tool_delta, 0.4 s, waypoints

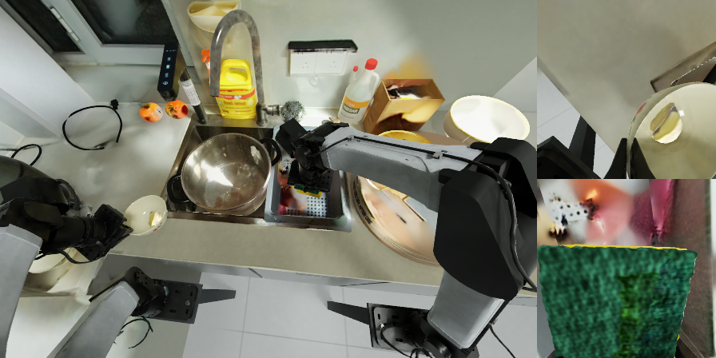R 95 538 282, 11 97 21, 95 -4 -30, 68. L -387 492 134, 0 97 26, 56 -22 80, 5. Camera 578, -5 87 49, 100 5 0

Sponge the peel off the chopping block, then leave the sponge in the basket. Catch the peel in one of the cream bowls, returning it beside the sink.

R503487564505503491487 L576479497495515484495
